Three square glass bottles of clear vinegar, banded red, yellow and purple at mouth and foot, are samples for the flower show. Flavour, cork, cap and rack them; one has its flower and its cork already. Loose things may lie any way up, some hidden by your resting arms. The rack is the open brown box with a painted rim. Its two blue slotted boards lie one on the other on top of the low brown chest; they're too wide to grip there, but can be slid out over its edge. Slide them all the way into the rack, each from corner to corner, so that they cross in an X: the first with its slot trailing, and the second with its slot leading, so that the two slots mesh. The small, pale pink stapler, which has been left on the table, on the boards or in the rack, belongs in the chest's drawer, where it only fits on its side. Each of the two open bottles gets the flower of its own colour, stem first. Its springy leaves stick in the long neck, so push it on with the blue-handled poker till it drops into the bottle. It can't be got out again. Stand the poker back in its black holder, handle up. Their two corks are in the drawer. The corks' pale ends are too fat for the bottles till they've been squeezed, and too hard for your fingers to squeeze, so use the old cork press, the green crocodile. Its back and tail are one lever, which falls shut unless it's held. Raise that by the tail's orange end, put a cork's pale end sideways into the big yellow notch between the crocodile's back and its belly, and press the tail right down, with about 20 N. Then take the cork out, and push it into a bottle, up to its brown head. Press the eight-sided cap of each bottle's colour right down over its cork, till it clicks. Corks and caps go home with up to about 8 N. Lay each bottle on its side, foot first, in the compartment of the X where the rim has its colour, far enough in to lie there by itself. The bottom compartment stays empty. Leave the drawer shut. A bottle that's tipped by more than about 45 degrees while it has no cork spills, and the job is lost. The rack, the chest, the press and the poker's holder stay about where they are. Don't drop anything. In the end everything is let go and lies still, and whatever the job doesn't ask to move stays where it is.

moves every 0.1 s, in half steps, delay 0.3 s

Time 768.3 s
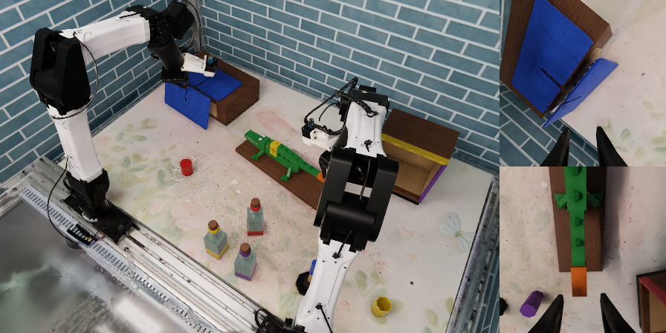C552 R550679378487598512570501572040 L453664453510594533490534406028

L498554501475564572500
L495560503481552560500
L475558493484530543500
L469552490486512529500
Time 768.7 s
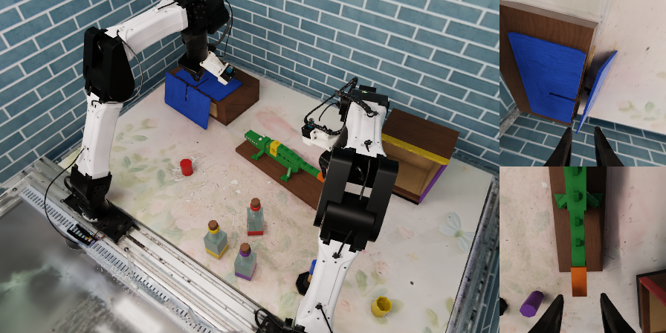C552 R550679378487598512570501572040 L462665458490596527449519416025

L468540486488502521500
L474532487490500520500
L476520487492500516500
L476516487492500516500
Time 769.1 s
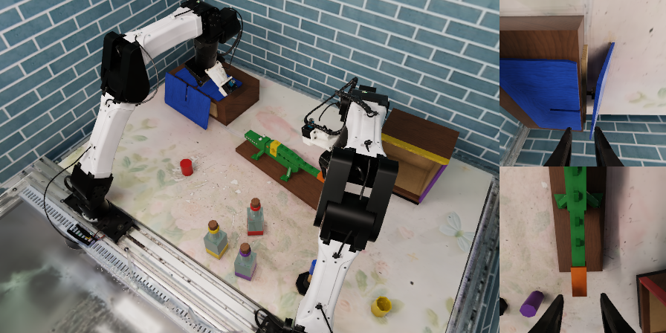C552 R550679378487598512570501572040 L463672459481595525434507425025

L476516487492498516500
L475516486492498516500
L478516486492498516500
L481516487492498513500
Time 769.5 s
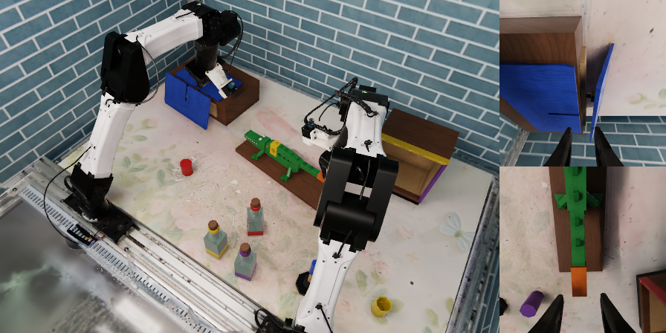C552 R550679378487598512570501572040 L463672459481595526434507425025

L487516489493498510500
L493510493495500506500
L498504497
hold
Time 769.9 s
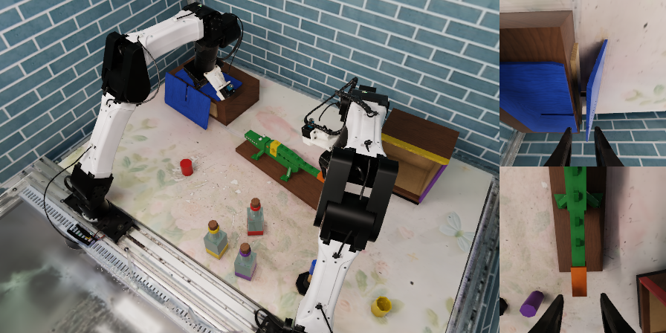C552 R550679378487598512570501572040 L461674458475594523434501425025

L504496502
L504496502
L504496502
L504498502
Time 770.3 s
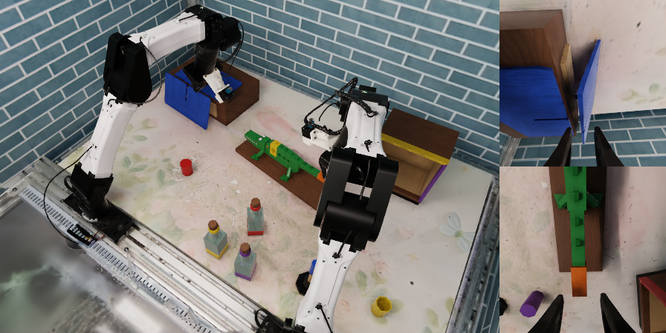C552 R550679378487598512570501572040 L460675457473594522434498425025

L504498502
L504498502
hold
hold
hold
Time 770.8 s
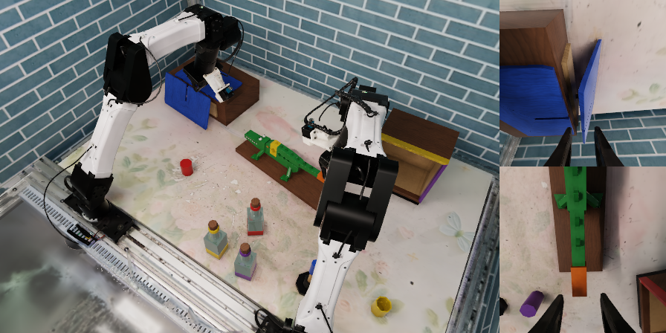C552 R550679378487598512570501572040 L460674458474594522434499425025

L501508504503500498500
L501514509505500494500
L497522510505500497500
L494520509
L492514513505500494500
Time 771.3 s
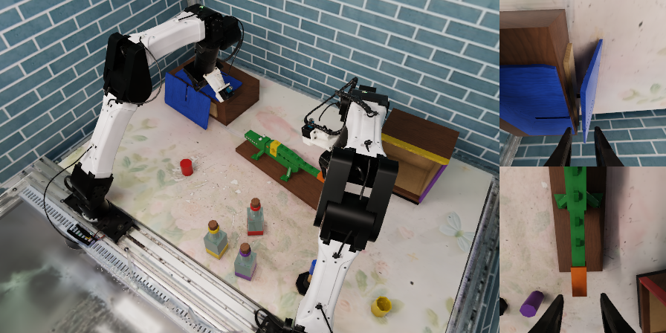C552 R550679378487598512570501572040 L460675458474594522434500425025

L489516515505500494500
L483516510503500498500
L482512506
L487500502
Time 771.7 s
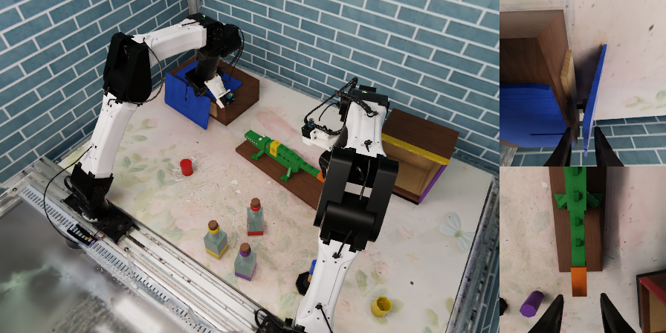C552 R550679378487598512570501572040 L459683459473594521434498425025

L491488501
L499472506507502495500
L499468506507502495500
L498468504507502495500
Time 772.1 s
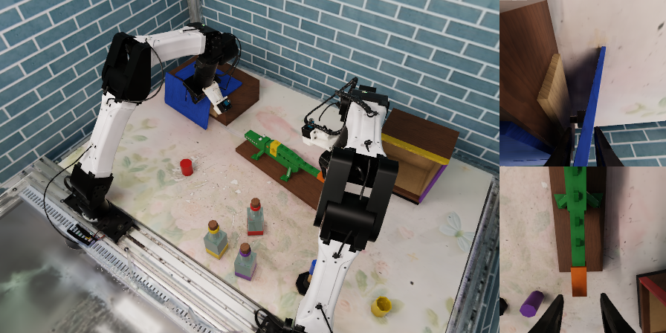C552 R550679378487598512570501572040 L457688459472594520435496424025

L498468504507502495500
L498470504505502497500
L497478502
L496494501
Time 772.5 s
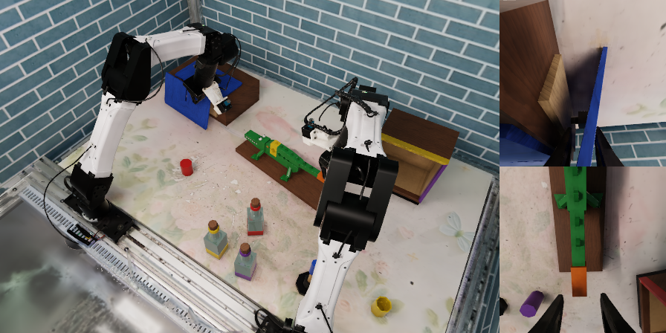C552 R550679378487598512570501572040 L457687459473594521435498424025

hold
L499504498
L499504498
L499504498
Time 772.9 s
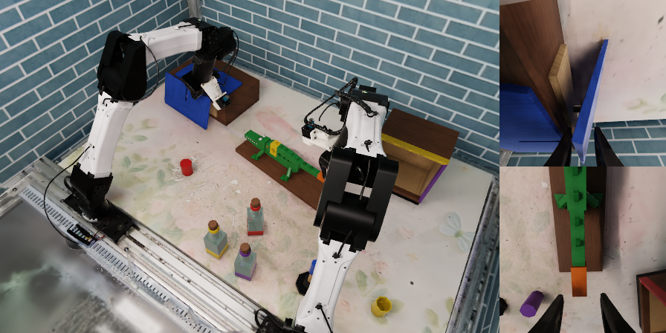C552 R550679378487598512570501572040 L457684459474594523434500425025

L499504498
L499504498
L499504498
L499504498
L499504498
hold
L497502495
L493500490502500499500
L488500486502500499492
L486494483500500497492
L490486490504500495493
L490484490505500494500
L488488486504500495500
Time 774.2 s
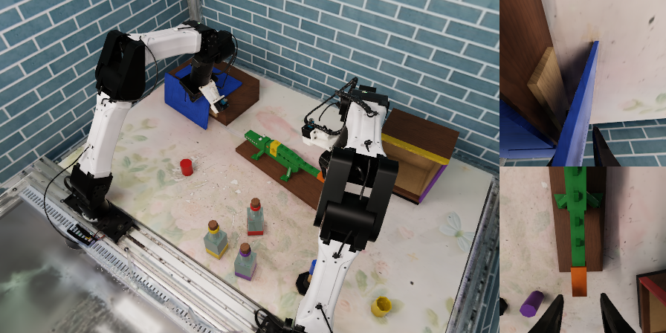C552 R550679378487598512570501572040 L455685457472594521434498425019

L487492485
L494492492
L499494498
L503494505504500495485
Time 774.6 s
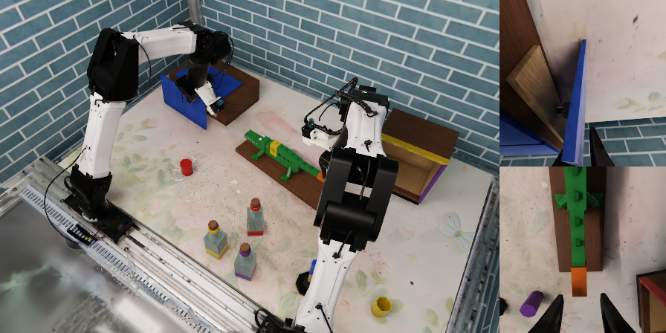C552 R550679378487598512570501572040 L453684454473594521434498425015

L504496502502500496485
L502496503
L503496500
L503496500
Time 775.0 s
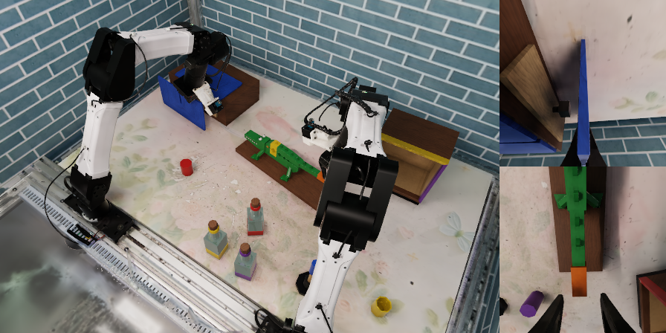C552 R550679378487598512570501572040 L452684453473594522434499425005

L498484494499500498496
L491472487498500501496
L488458484
L486446483
L493446490500500500496
L499448498503500498496
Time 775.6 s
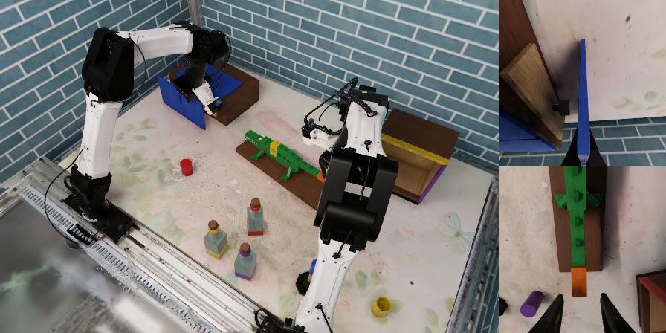C552 R550679378487598512570501572040 L451682453473594522434499425005

L501462502
L500476500
L500484500
L500486500
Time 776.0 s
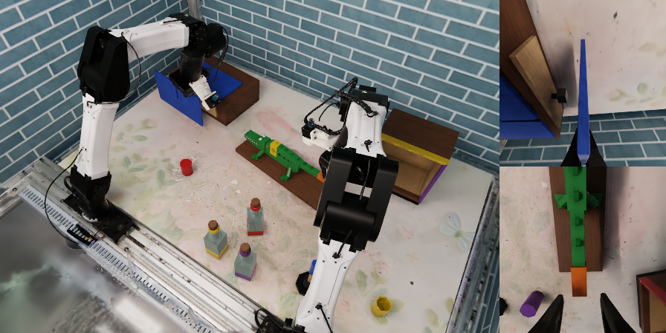C552 R550679378487598512570501572040 L450676452474594522434499425005

L501486502
L501486502
L501488502
L501492502
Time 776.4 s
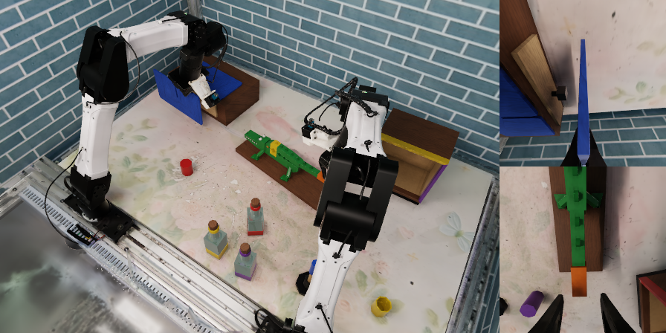C552 R550679378487598512570501572040 L450675451474594522434499425005

L500496500
hold
hold
hold
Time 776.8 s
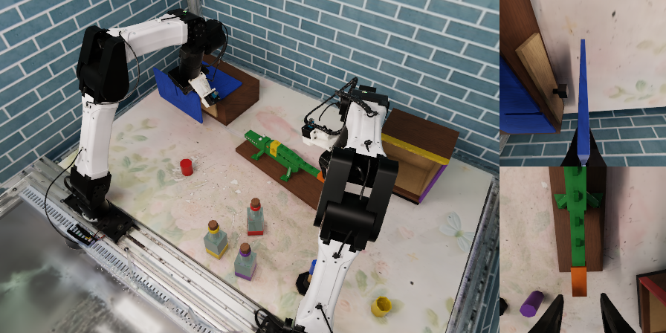C552 R550679378487598512570501572040 L450674452474594522434500425005

R499488498507514500500 L494486492498500501496
R495478496514528500500 L486474483497500502496
R487456468523550501500 L482458481500498500496
R482426451534566503500 L482448481503496498496
R477404433542582507500 L497438492519484489496
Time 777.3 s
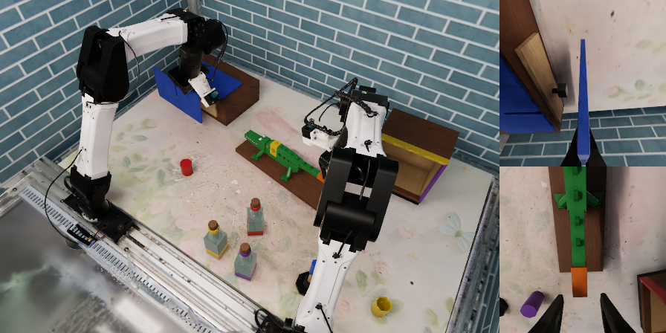C552 R549680377487598512571501570040 L450673451474594522434499425005

R473396428548592512500 L513436501533472481496
R471404428552598522500 L536422502549454465496
R472412429554600531500 L554408501561440452496
R476414446560602543500 L577406494565432436496
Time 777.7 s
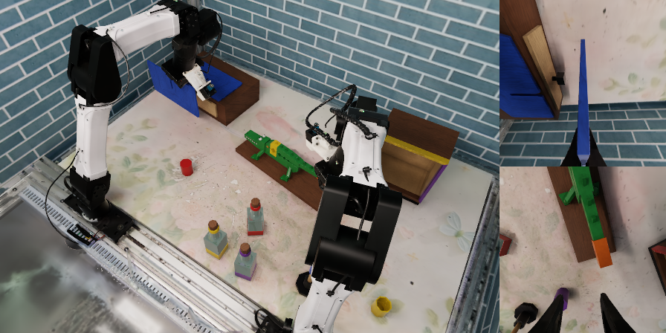C552 R545672364491596525589496546040 L448664449476594525437505423005

R478412459566602551500 L586410493564426425496
R482408478574598563500 L590424492559424414496
R484404492580594571500 L594434494555422405496
R492400516585584577495 L597440492548424395496
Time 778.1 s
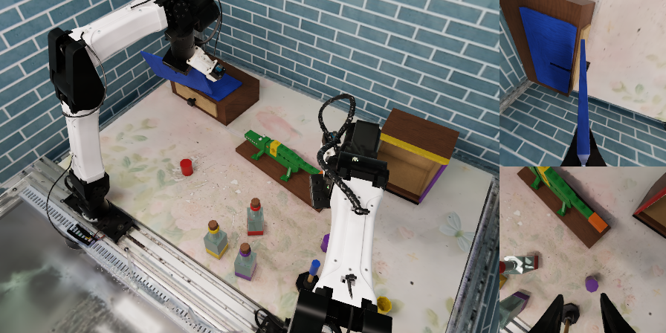C552 R539660347499586550600502499040 L455647446489588546461539417005

R498398531587576581495 L602436491544424385496
R503398552589564584500 L601438487538428377496
R505396563593554586500 L600438482535430370496
R507400571588540579500 L599446476526434364496
